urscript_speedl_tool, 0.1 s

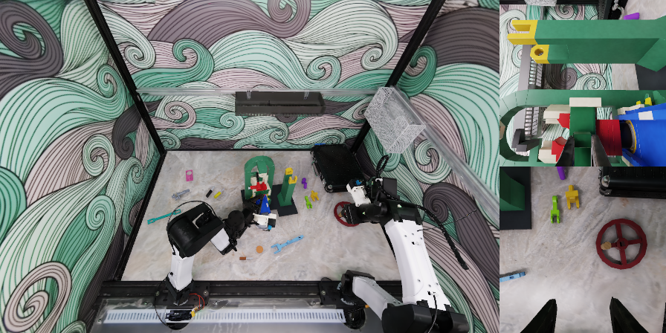R 378 696 362, -7 89 46, 99 0 15, 50. L 48 755 463, 56 -1 83, 0 100 1, 16. Camera 887, 0 76 64, 100 0 0

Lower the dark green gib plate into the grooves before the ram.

speedl(in_tool([0.000, 0.000, 0.000, 0.00, 0.00, 0.00]), a=5) # right
rq_move(117) # right
speedl(in_tool([-0.007, 0.011, -0.002, -0.12, 0.00, -0.02]), a=5) # left
rq_move(218) # left
